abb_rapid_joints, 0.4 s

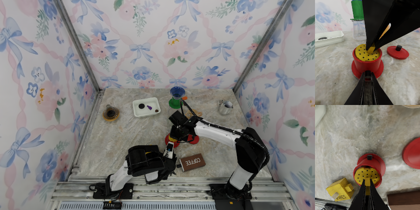R joints 45 102 73 -42 1 62, 277 -26 77, 22 22 -95, -26 -93 -27, 9. L joints -73 122 28 76 -54 -15, 232 -3 28, 93 -30 -22, -31 -95 0, 13. Camera -120 83 879, 63 0 -78, 0 -100 1
T_ROB_R: MoveAbsJ [45.4,101.9,72.8,-41.9,0.6,61.9], vmax, fine, tool0;
T_ROB_R: g_MoveTo 9.1;
T_ROB_L: MoveAbsJ [-73.2,122.4,27.7,75.8,-53.9,-15.1], vmax, fine, tool0;
T_ROB_L: g_MoveTo 12.6;

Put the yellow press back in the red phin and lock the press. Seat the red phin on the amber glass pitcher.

T_ROB_R: MoveAbsJ [45.2,115.5,91.7,-62.0,0.3,61.9], vmax, fine, tool0;
T_ROB_R: g_MoveTo 0.0;
T_ROB_L: g_MoveTo 0.0;
